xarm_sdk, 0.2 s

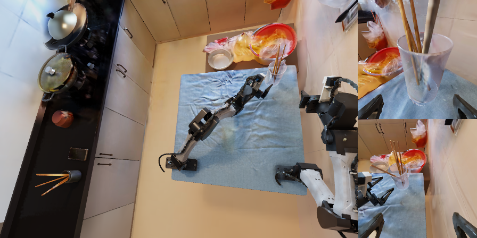R 318 -311 307, 86 0 -51, 0 -100 0, 92. L 486 -158 102, 71 -67 -19, -69 -73 1, 93. Camera 2 4 1060, 25 30 -92, 8 -95 -29
right.set_servo_cartesian([318.4, -311.2, 306.9, 179.7, -59.1, 0.3])
right.set_gripper_position(841)
left.set_servo_cartesian([485.5, -157.5, 101.9, 177.9, -79.0, -41.3])
left.set_gripper_position(845)

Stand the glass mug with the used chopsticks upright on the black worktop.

right.set_servo_cartesian([318.5, -311.1, 306.9, 179.7, -59.1, 0.3])
right.set_gripper_position(848)
left.set_servo_cartesian([481.5, -164.5, 87.5, 181.0, -78.1, -45.5])
left.set_gripper_position(850)
